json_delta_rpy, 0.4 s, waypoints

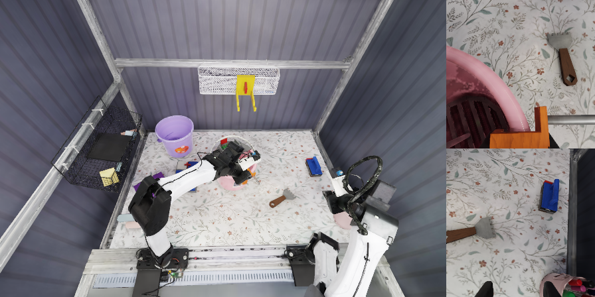R 164 -342 254, 72 -5 -69, 17 -95 25, 41. L 298 -53 178, 27 -63 -73, -92 -39 0, 37. Camera -141 71 878, 64 -2 -76, -2 -100 1

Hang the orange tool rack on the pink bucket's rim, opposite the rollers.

{"right": {"position": {"x": 0.2, "y": 0.4, "z": 0.1}, "rotation": {"roll": 0.4, "pitch": 0.1, "yaw": 0.6}}, "left": {"position": {"x": -1.5, "y": 1.3, "z": -3.2}, "rotation": {"roll": 0.6, "pitch": 0.3, "yaw": -0.1}, "grip": 0.54}}
